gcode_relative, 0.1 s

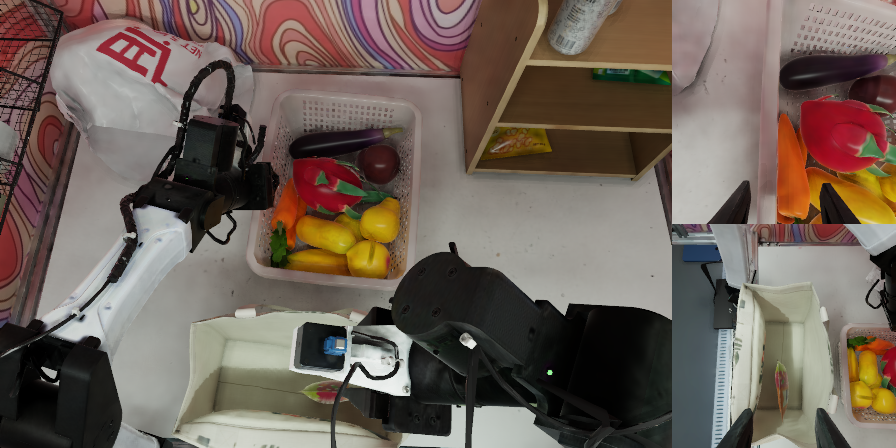R 107 29 399, 7 64 -76, 100 -5 6, 37. L 426 174 141, 55 -27 -79, -8 -96 27, 44. Camera 32 44 905, 39 1 -92, 4 -100 1

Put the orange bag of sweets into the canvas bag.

T1 G91 G1 X-0.3 Y1.3 Z-14.7 A-3.0 B0.5 C-0.2 S49.8
T2 G91 G1 X0.0 Y0.0 Z0.0 A0.0 B0.0 C0.0 S45.1
